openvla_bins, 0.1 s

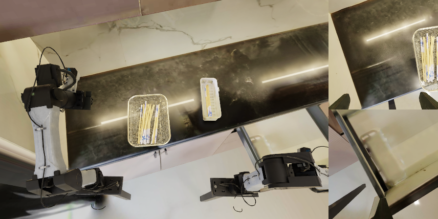R 583 268 915, 12 -4 99, 97 19 -11, 0. L -334 -34 787, 3 1 100, 100 3 -3, 92. Camera 996, 0 -46 -89

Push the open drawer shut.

135 138 125 130 130 130 0 128 128 128 128 128 128 255
